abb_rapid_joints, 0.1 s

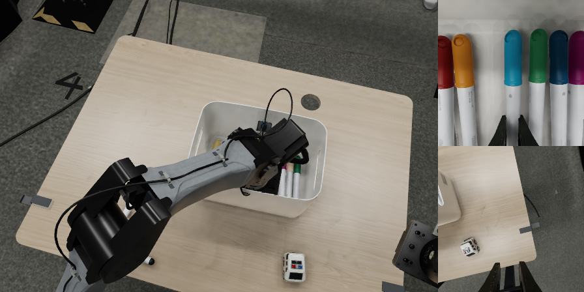R joints -14 72 79 -76 -1 -2, 255 -289 234, 36 -8 -93, -20 -98 1, 22. L joints -37 125 94 -48 -9 -39, 385 -23 25, 25 1 -97, 6 -100 0, 13. Camera 61 -35 807, 44 12 -89, 27 -96 0
T_ROB_R: MoveAbsJ [-13.5,71.7,79.4,-75.9,-0.5,-1.7], vmax, fine, tool0;
T_ROB_R: g_MoveTo 21.7;
T_ROB_L: MoveAbsJ [-36.6,124.8,94.4,-48.0,-9.3,-39.0], vmax, fine, tool0;
T_ROB_L: g_MoveTo 13.3;

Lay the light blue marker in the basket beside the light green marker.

T_ROB_R: g_MoveTo 21.3;
T_ROB_L: MoveAbsJ [-36.7,125.0,94.6,-48.1,-9.2,-38.8], vmax, fine, tool0;
T_ROB_L: g_MoveTo 0.0;
